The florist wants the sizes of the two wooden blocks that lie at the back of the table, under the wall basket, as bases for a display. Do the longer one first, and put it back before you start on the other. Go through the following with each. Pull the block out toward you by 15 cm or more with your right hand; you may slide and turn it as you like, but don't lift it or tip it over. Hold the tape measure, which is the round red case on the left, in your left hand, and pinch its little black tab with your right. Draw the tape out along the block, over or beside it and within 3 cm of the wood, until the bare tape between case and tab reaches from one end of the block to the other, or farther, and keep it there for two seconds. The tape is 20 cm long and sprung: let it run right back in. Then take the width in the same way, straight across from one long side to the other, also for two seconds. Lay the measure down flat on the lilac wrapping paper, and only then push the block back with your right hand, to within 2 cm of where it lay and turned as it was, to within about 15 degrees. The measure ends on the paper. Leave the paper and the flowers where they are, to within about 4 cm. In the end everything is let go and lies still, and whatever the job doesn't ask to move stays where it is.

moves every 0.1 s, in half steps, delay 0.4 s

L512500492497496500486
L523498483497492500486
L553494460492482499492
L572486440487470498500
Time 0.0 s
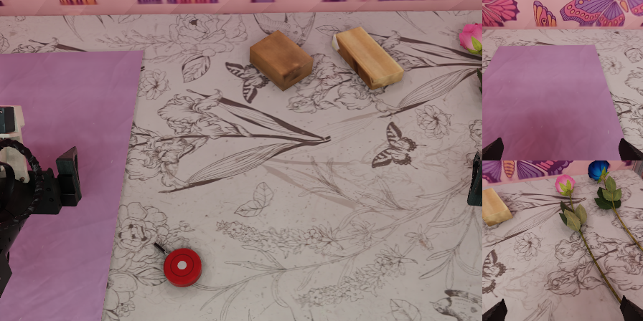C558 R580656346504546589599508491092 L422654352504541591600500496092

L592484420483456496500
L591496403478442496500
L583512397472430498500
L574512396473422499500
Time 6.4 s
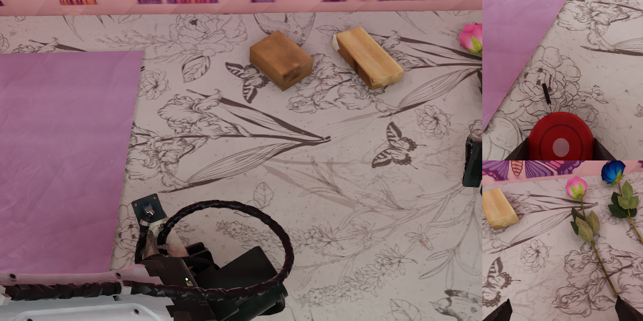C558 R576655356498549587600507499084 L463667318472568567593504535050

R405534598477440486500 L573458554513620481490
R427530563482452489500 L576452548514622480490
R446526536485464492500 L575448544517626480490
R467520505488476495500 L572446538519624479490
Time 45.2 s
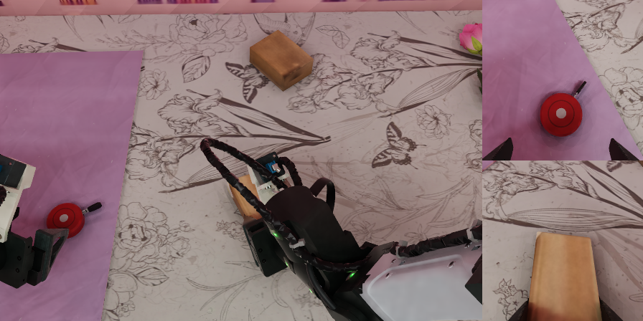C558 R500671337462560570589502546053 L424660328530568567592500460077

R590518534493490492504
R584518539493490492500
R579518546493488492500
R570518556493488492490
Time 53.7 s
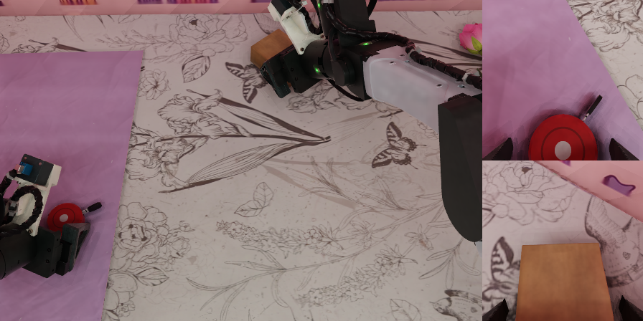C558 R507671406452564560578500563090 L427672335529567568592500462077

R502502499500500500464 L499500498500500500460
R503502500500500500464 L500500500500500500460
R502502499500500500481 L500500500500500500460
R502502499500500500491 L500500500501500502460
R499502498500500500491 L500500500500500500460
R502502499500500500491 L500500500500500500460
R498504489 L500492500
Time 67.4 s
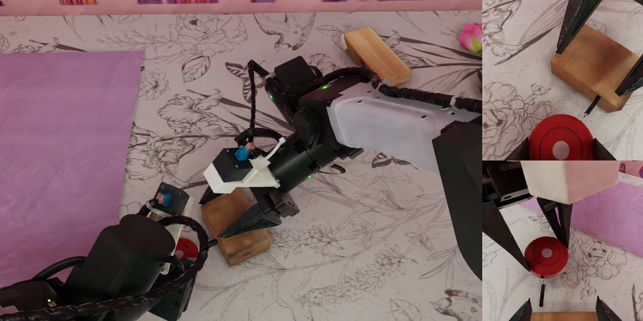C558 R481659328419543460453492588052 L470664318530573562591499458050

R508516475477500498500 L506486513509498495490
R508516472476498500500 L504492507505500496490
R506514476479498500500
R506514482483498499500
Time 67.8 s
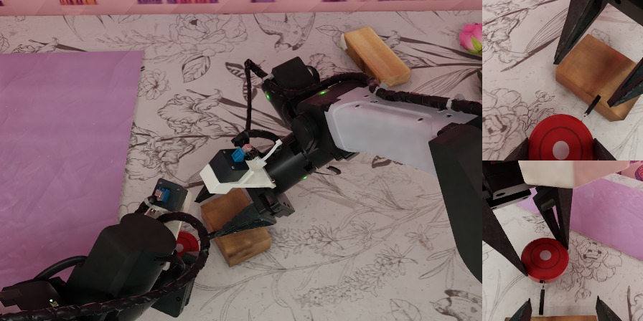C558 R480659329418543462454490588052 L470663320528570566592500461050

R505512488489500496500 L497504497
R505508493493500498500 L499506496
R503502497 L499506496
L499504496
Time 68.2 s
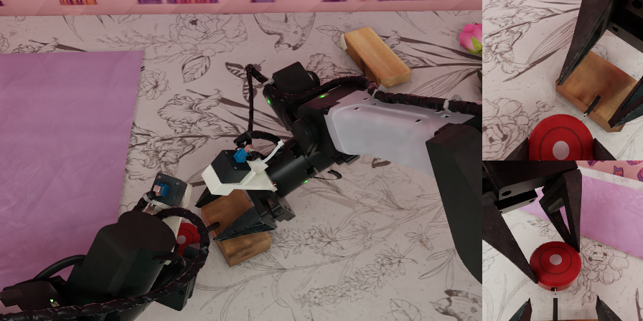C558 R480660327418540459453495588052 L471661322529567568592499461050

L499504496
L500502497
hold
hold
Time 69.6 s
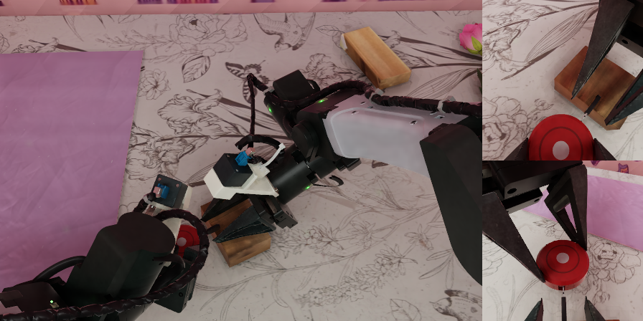C558 R480661325418538457453500588023 L471661321530567568592499461050

hold
R509496508
R519492513
R545486525
R571478539
R594488551
R609496556503500500499
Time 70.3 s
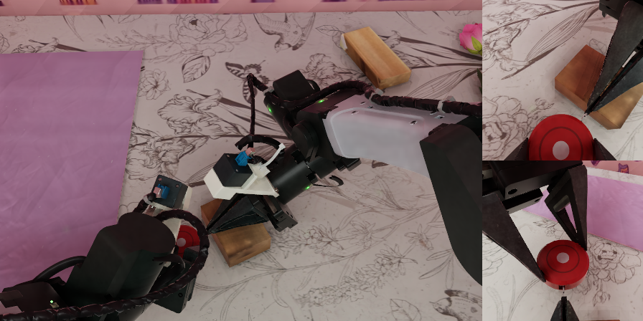C558 R481661325418538457453500588002 L471661321530568567592499461050

R597502545
R581504536
R552502521
R532500512
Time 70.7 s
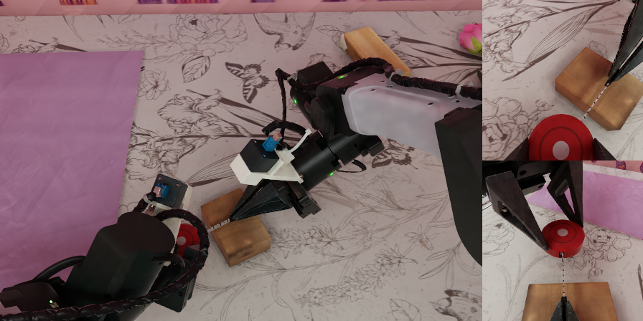C558 R490661330419539457453500588002 L471661321530567568592499461050

R518498506
R512498505
R510498505
R510498505
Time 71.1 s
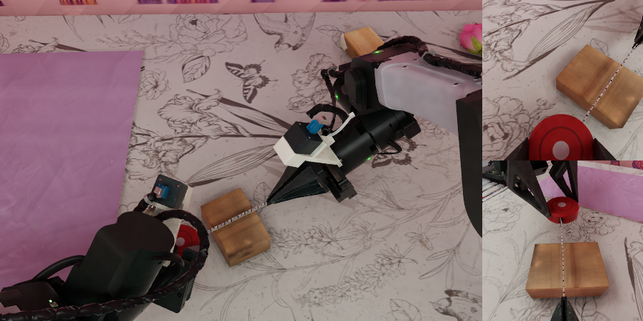C558 R501662336418538457454500589002 L471661321529568567592500460050

R508500503
R507500502
R503500503
hold
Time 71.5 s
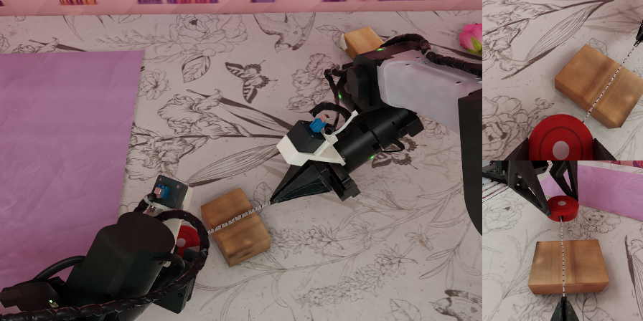C558 R502662336418538457453500588002 L471661321530568567592499460050

hold
hold
hold
hold
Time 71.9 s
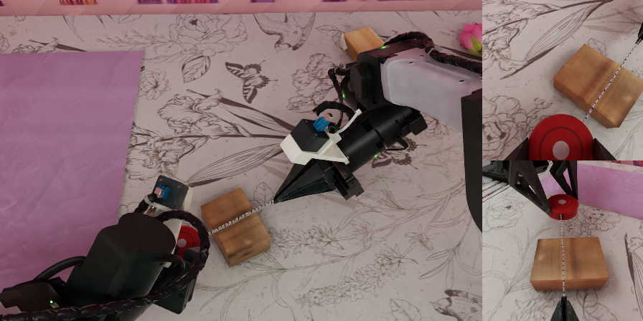C558 R503661336418538457453500588002 L471661321530568567592499460050

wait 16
R500500500500500500540
R500500500500500500540
R502498496495502497536
R502496490486504496512
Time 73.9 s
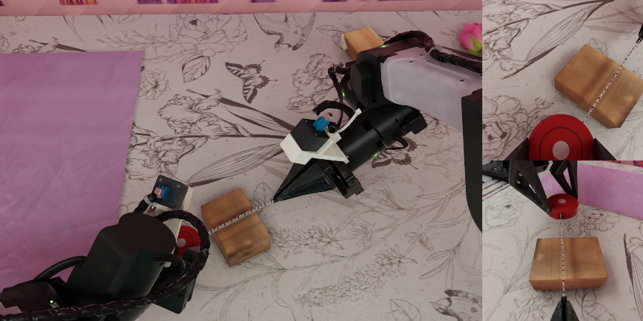C558 R503661337419539457453500588002 L471661321530568567592499460050

R504494489485504495506
R504494489486504496500
R504494489486502496500
R502494490489502496500
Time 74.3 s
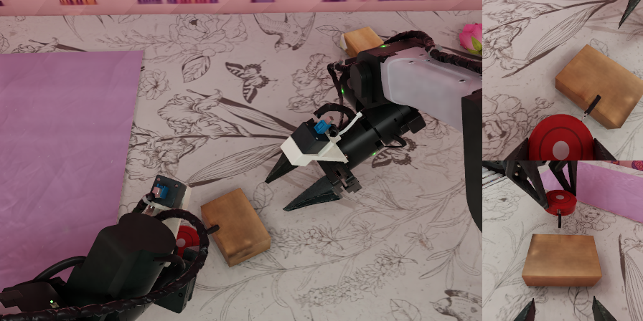C558 R502662338418540458452493587049 L471661321529568567592498462050

R502488490490504498500 L488500505
R500482494496504498500 L475500508
R496468490499518498500 L435500519
R491450489506530498500 L405502524
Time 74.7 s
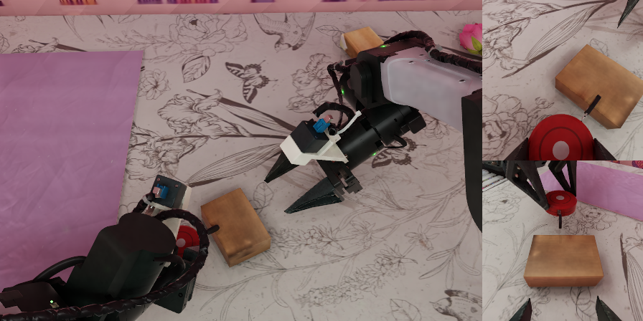C558 R502662337419540458453496588051 L471661321529568567592498461050

R482444492515552495500 L368510527500506503490
R471446509526568496500 L356518523497512505490
R462464517526582493500 L364522520497518505490
R456480525526592491500 L381524515495524504490
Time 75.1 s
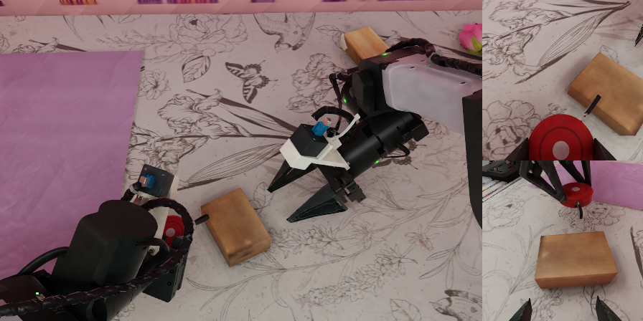C558 R504663333419540458457507590051 L465659325528566569593498464050

R457484524522606489539 L423534506494528502490
R458470528523616490539 L453536504494528500490
R459450538526622493520 L493534501497526497490
R462436551527624498500 L510532502503522495490
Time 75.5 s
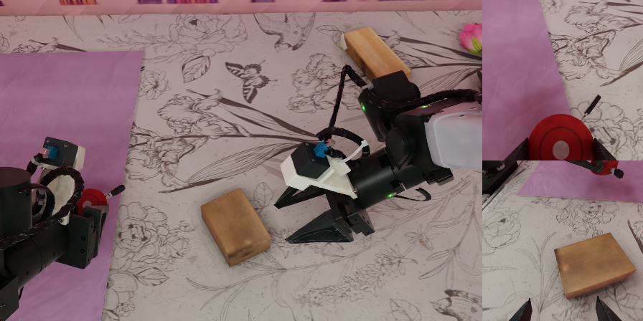C558 R504659325414547479481510598051 L436659334521566573596501472050

R470432563525622502500 L517534501505516496490
R480440554521622503500 L514536498505512496490
R491448542517614504500 L511534491502508496490
R499450535514608507500 L509532487500506494490
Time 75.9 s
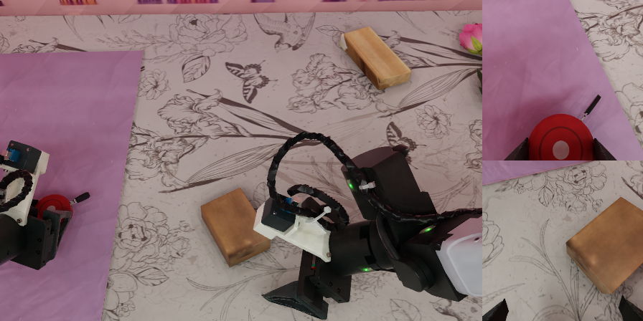C558 R500665314424563513524509597090 L425665335524569568594501466050

R504444541513588509500 L509524487499504496490
R498440544517570514500 L510520484498504494490
R498450541517546514500 L511516482496504495490
R495460534516530513500 L511518480495504494490
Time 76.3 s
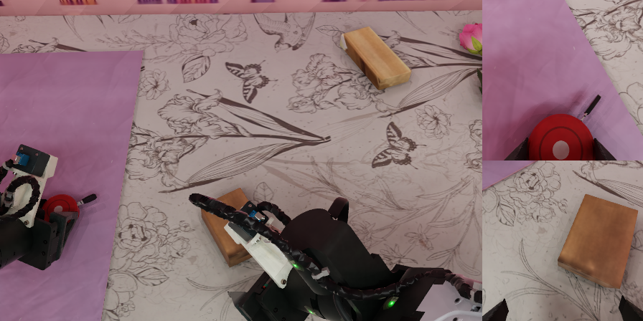C558 R495665312446570546566501575090 L426669337527567569593502462050

R486460530516518513500 L512520477493504495490
R478456530516510515500 L512520477493504495490
R474452528517506517500 L509518479493504495490
R471452528517506517500 L508512488496502495490
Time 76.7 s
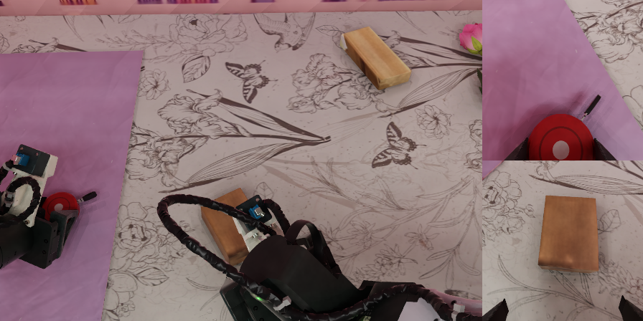C558 R497663313463571561585499552090 L426669338527566570592503462050

R473456526516504515500 L503506495
R474462519515502514500
R482474513510500512500
R488484508507500508500
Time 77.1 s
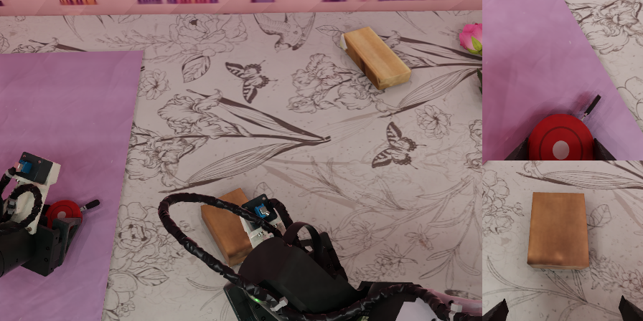C558 R498663314467571562587498549090 L427671335529567568592501461050

R493492504
R498496501
hold
hold
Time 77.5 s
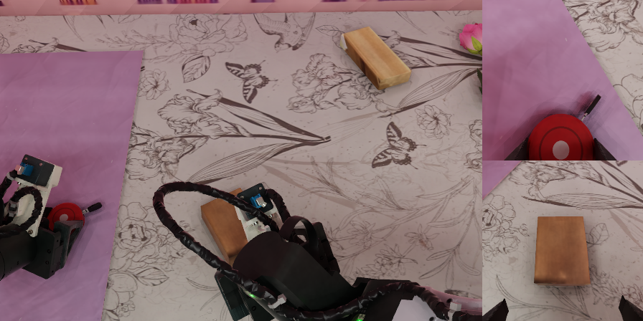C558 R496658317464565567588500547090 L427672335530567568592500460050

R500502497
hold
hold
hold
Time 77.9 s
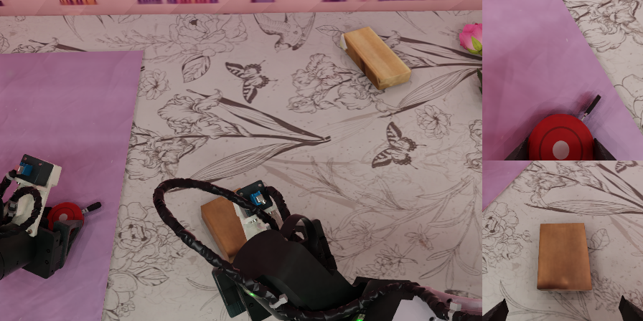C558 R495657317463564568588501547090 L427672335529567568592500460050

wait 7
R496510511 L500500500500500500528
R490516522 L500500500500500500528
R475536551 L500498500500500500525
R459548575 L500496500
R459552578 L500480500
R463550564504496507500 L502466499
R472532535505494509500 L498444494
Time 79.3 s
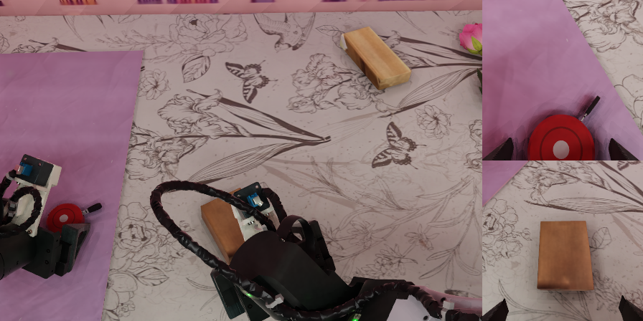C558 R494659318464565567588500547090 L427672335529567568592500460076

R479518521505496509500 L495428491
R485502516505498509500 L489438478497504500500
R488496513504498507500 L486458462494506500500
R492496512502498506500 L491486455490508501500
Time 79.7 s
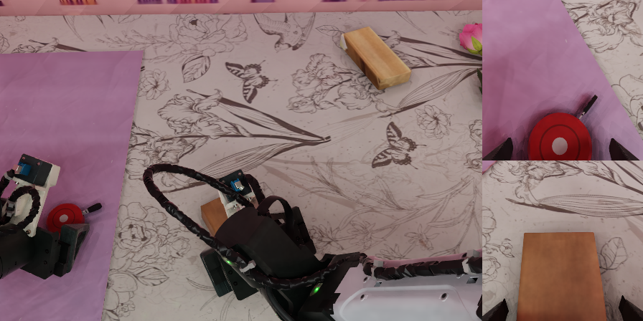C558 R490670327466567566589498547090 L427669334529567568592500461077

R494498511 L500498460490510501500
R495500510501500504464 L508502472492510499500
R496500511501500504464 L508502482494508500500
R498500510501500504481 L508502488494508500500
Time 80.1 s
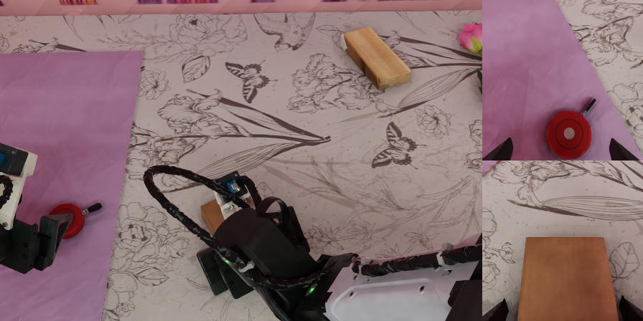C558 R489672328464565567588499548090 L424660332528565571593502462077

R498500507501500502491 L508498491497506500500
R497500503501500502491 L506498492
R498502501500500500491 L506496495
R502504509 L505496496
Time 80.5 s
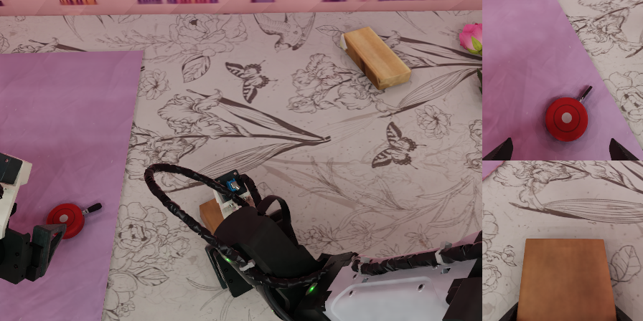C558 R488671329463565567588500548064 L423660329529567569592500461077

R506506516 L503494497
R511508541 L501494502
R518508561499498498490 L500494503
R525508581499494498490 L498496504
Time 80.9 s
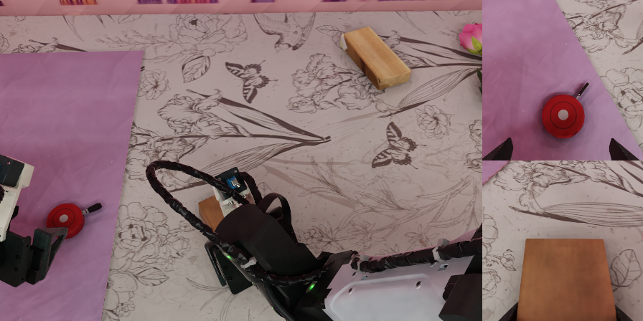C558 R488671330462564567588501548064 L424660328530567567591500459077

R529508591500490497490 L498494504
R527508593499484496490 L500494506
R520508591499480496490 L498494504
R518510588496478495490 L498496504
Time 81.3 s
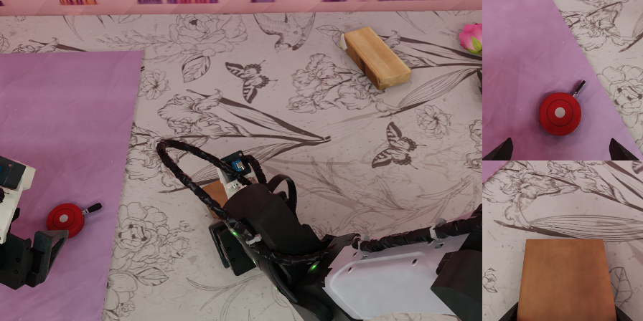C558 R489671338463563568588502547064 L424660328531568567591499458077

R518512585496476495490
R517512583495476494490
R518516582495476494490
R517516581495476494490
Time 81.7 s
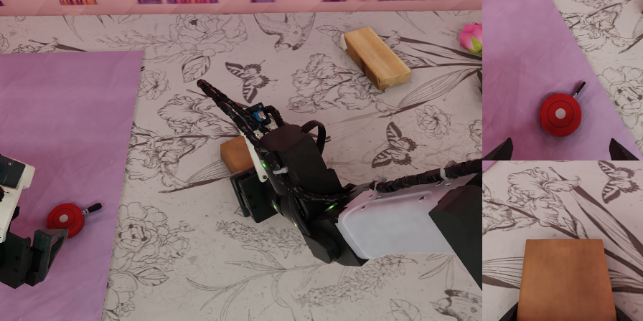C558 R495671357461562568587501549064 L424660328531568567591500458077

R520518578495478494490
R521518577492480494490
R521518577492484494490
R520518575490486495490
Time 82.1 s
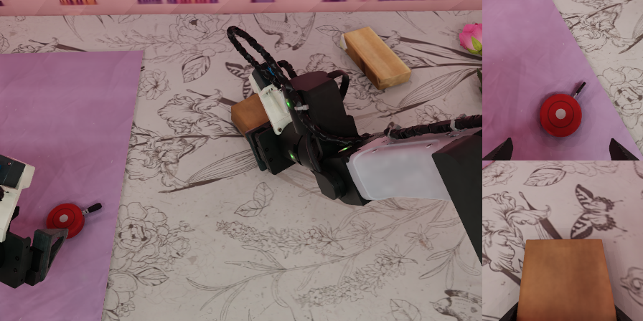C558 R499671375456561566584500555064 L424660328531568567591500458077

R520518572490490495490
R517520554489492494490
R514520538488492495490
R506516510488492495490
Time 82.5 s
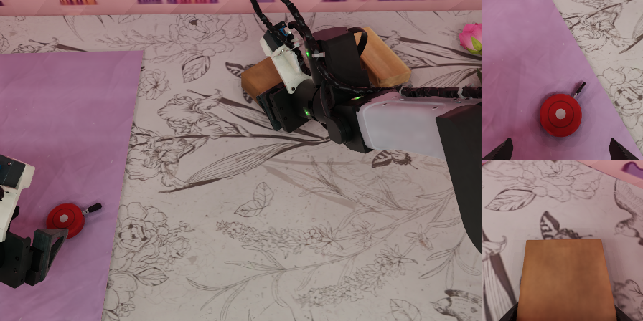C558 R504671392453560565580499560064 L424660328531568567591500458077

R500512494489494496490
R498508483489494496490
R497506484489496496490
R497506484490496498490
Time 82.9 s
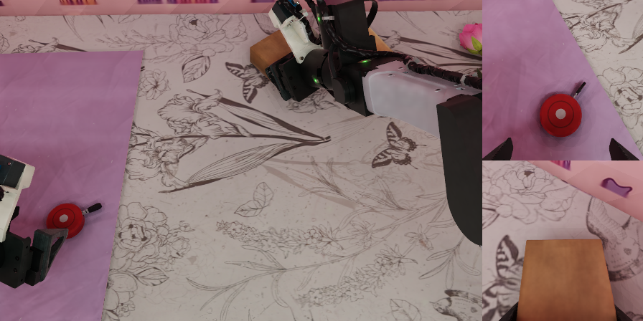C558 R507671405452560564579498561064 L424660328531568567591500458077

R497506484490496498490
R497506484492496499490
R497506484492496499490
R497506484492496499527
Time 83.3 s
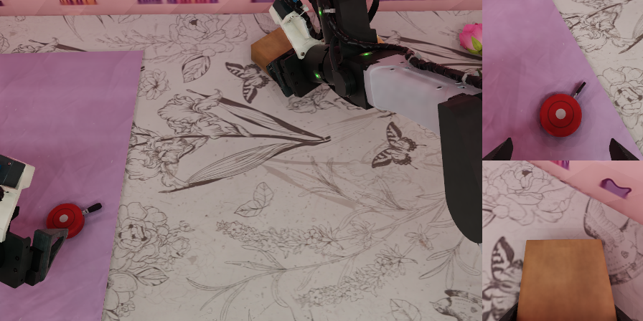C558 R507671406452561563579498562064 L424660328531568567591500458077

R498506486492496499527
R498504489494498500518
R498498494
R497494500
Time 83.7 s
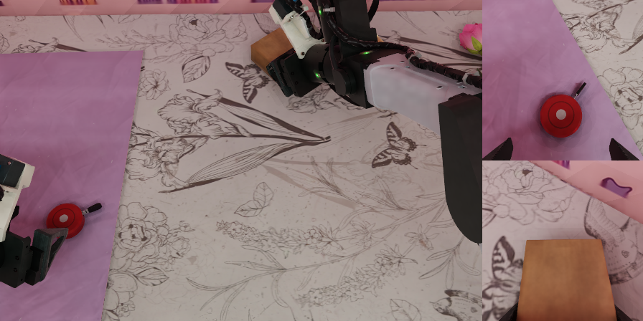C558 R507671406452562562579499562068 L424660328531567567591500458077

R497492500
R497480500
R497468500
R497430500
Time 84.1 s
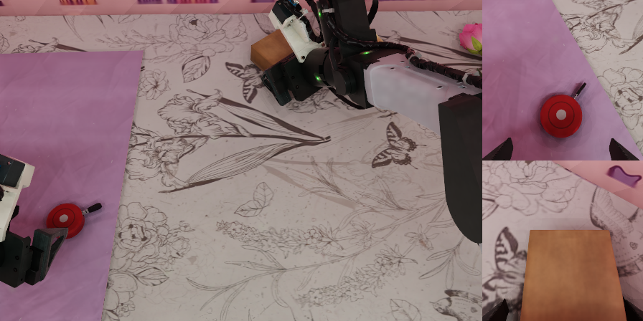C558 R507673404452564560578500563089 L424660328531567567591500458077

R498390501
R495350504507500502500
R495322507510500502500
R508348493510500502500
R519394476
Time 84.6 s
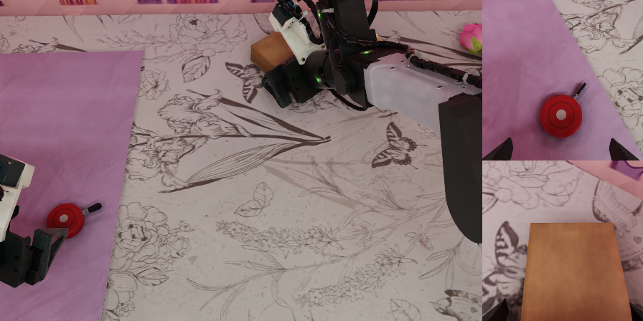C558 R508673403452567557578502563089 L424660328531567567591500458077

R536454450
R550494438
R546504452
R531486478507500502500
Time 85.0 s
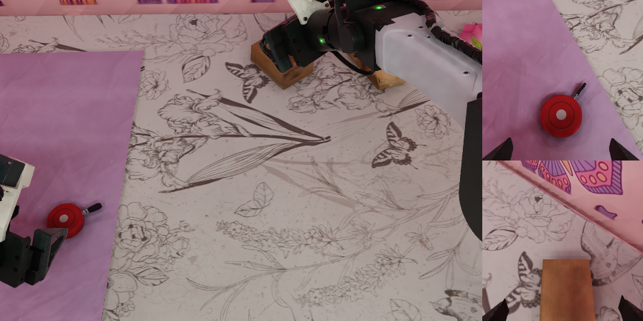C558 R507652404451563560578500563089 L424660328531567567591500458077

R511464501512500505500
R502460506514498504500
R500460506511500504500
R501464504511500504500
